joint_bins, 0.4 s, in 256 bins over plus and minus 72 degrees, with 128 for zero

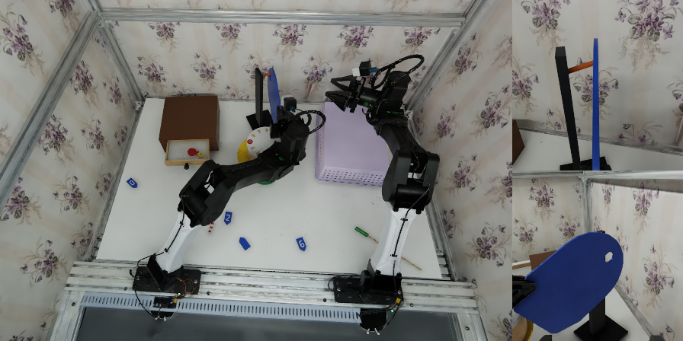R joints -5 130 105 22 -75 -1, 563 -183 280, 34 94 0, 94 -34 -2, 56. L joints -47 131 98 30 -61 0, 508 -22 233, 97 24 -2, 24 -97 -4, 4. Camera -140 16 950, 50 3 -86, 5 -100 -1

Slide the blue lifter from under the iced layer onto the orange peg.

128 128 128 128 128 128 158 128 128 128 128 128 128 0
